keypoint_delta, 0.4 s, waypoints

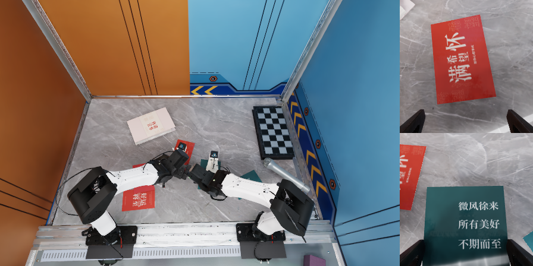R 62 917 360, 2 81 58, 99 5 -11, 90. L -88 943 417, 14 82 56, 91 11 -39, 94. Camera 991, 2 85 53, 100 -2 0

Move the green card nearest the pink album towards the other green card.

R488538483515499508501501493 L523489559497502497497501497
